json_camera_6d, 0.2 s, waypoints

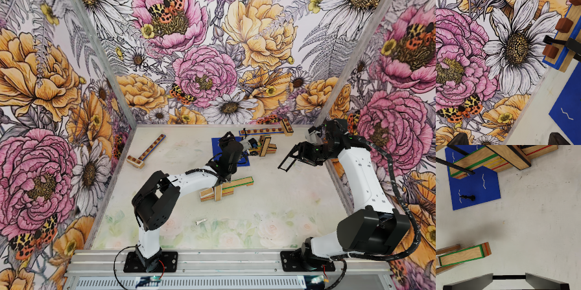R 321 48 783, -42 18 89, 87 35 34, 47. L 61 -29 855, 10 -63 77, 42 72 54, 57. Camera 866, 1 -64 -77
{"right": {"position": [0.321, 0.048, 0.783], "rotation": [0.254, -0.917, 0.308, 0.872, 0.355, 0.338], "gripper": 0.047}, "left": {"position": [0.061, -0.029, 0.855], "rotation": [0.901, -0.272, -0.336, 0.422, 0.725, 0.544], "gripper": 0.057}}

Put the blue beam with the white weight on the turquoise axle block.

{"right": {"position": [0.328, 0.049, 0.781], "rotation": [0.248, -0.925, 0.287, 0.889, 0.335, 0.311], "gripper": 0.001}, "left": {"position": [0.022, -0.052, 0.904], "rotation": [0.912, -0.303, -0.278, 0.401, 0.804, 0.439], "gripper": 0.058}}
